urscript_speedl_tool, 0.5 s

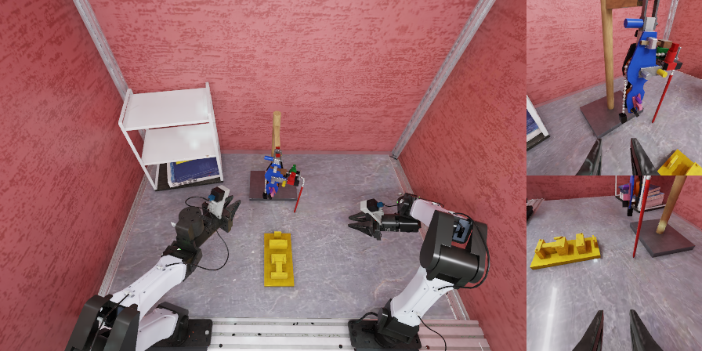R 313 782 434, -88 40 24, 26 -2 97, 25. L -89 682 452, 57 14 81, 82 0 -57, 26. Camera 901, 1 77 63, 100 -1 0

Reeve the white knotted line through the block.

speedl(in_tool([0.001, 0.003, -0.001, -0.01, -0.01, -0.01]), a=5) # right
rq_move(183) # right
speedl(in_tool([0.013, 0.013, 0.016, 0.06, 0.04, 0.02]), a=5) # left
rq_move(146) # left
